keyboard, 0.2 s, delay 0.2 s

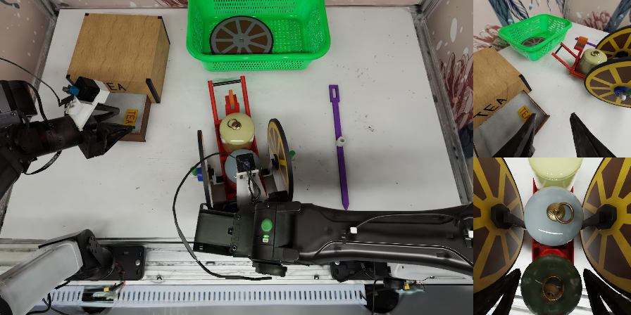R 24 596 113, -8 88 46, 99 0 17, 86. L -247 547 281, 67 55 51, 62 -3 -78, 47. Camera 700, 0 94 34, 100 0 0

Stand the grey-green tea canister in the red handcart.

R> r3 L> x1
